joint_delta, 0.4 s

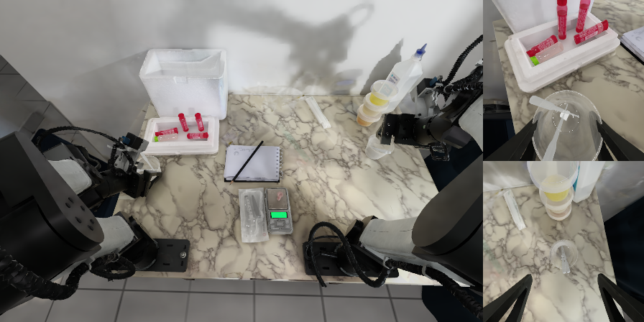R joints -36 73 48 -35 -14 -24, 271 -377 125, 52 -8 -85, -15 -99 0, 93. L joints 43 69 15 -16 44 62, 214 270 32, 65 -35 -68, -46 -89 1, 64. Camera -83 1 573, 52 2 -85, 2 -100 -1

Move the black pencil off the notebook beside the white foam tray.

R500500500500500500501 L499491497504494493515
